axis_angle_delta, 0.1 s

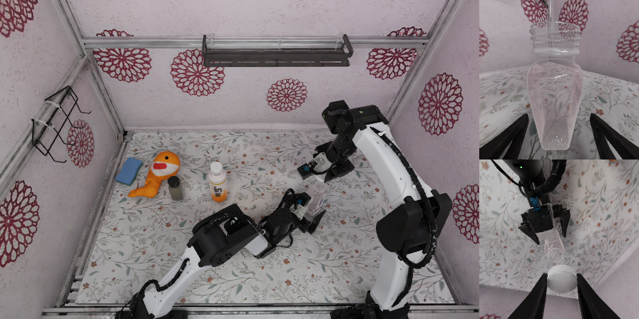R 359 -194 217, 10 12 -99, 89 44 14, 39. L 344 -189 58, 63 -78 -7, -78 -63 1, 85. Camera -130 59 878, 64 0 -77, -1 -100 0

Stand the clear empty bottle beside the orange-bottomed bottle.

right position: 0.0 0.0 0.0; rotation: -0.37 -0.73 -0.58 0.1; gripper: 2.7
left position: 0.9 -0.4 -0.2; rotation: -0.24 -0.73 -0.64 0.8
